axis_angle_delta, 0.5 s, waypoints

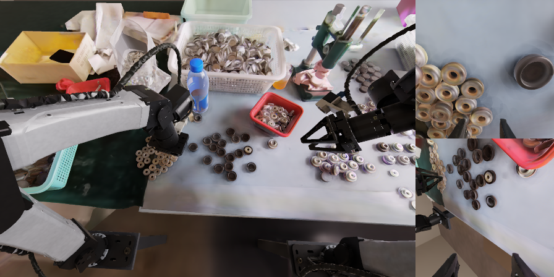R 264 -242 151, -1 71 -71, 0 -71 -71, 52. L 279 129 35, 3 -2 -100, -26 -97 1, 32. Camera 55 2 550, 47 4 -88, 4 -100 -2

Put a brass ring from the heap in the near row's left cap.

right position: 0.0 0.0 0.0; gripper: 5.2
left position: -0.7 0.4 -1.5; rotation: 0.45 0.89 0.00 2.5; gripper: 3.2
